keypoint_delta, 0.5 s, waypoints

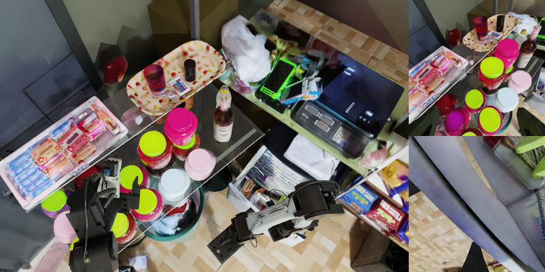R 293 1293 219, -2 100 0, 93 2 36, 0. L -226 779 271, 5 49 87, 99 11 -12, 92. Camera 1231, 0 89 45, 100 0 0

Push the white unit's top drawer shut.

R539500544508499527509497522 L500500500504501499495500500
